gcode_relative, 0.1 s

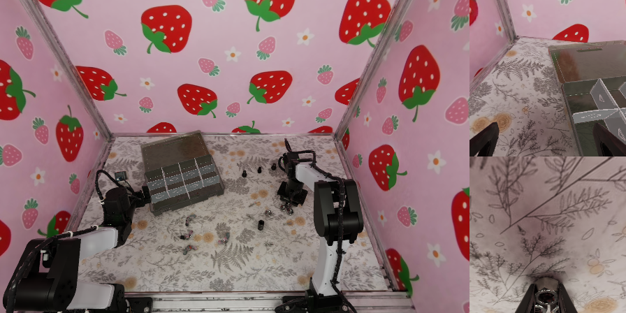R 358 -273 17, -1 0 -100, -47 -88 1, 24. L 383 332 105, 90 20 -39, 21 -98 -2, 95. Camera -106 -53 892, 63 -1 -78, -1 -100 0

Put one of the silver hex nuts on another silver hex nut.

T1 G91 G1 X1.0 Y-0.4 Z5.7 A-0.1 B0.0 C0.1 S13.9
